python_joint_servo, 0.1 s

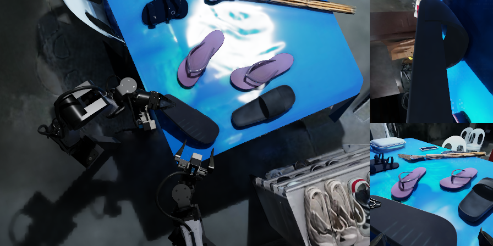R joints 54 82 23 46 32 6, 292 -59 166, 91 36 -19, 37 -93 1, 91. L joints -11 117 28 71 50 108, 352 115 70, 47 -86 -20, -3 21 -98, 22. Camera 264 -24 1331, 5 5 -100, 64 -77 0
right.servo_j([0.944, 1.432, 0.406, 0.794, 0.563, 0.113])
right.gripper.move(0.091)
left.servo_j([-0.189, 2.046, 0.491, 1.239, 0.865, 1.887])
left.gripper.move(0.022)

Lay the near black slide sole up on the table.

right.gripper.move(0.092)
left.servo_j([-0.186, 2.047, 0.490, 1.242, 0.866, 1.888])
left.gripper.move(0.000)
